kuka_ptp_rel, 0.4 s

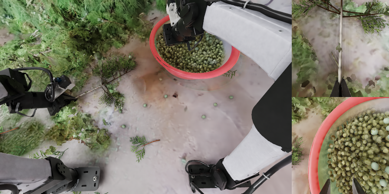R joints 17 110 93 -41 2 3, 471 -112 162, 53 13 -84, 23 -97 0, 30. L joints 29 99 47 -36 40 86, 286 286 32, 34 -55 -77, -84 -54 2, 3. Camera 50 -6 567, 41 -1 -91, -2 -100 0

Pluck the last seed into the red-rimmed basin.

R: PTP_REL {A1 6.52, A2 4.92, A3 5.73, A4 -1.06, A5 1.58, A6 2.24}
R: GRIP(30.3)
L: GRIP(0.0)
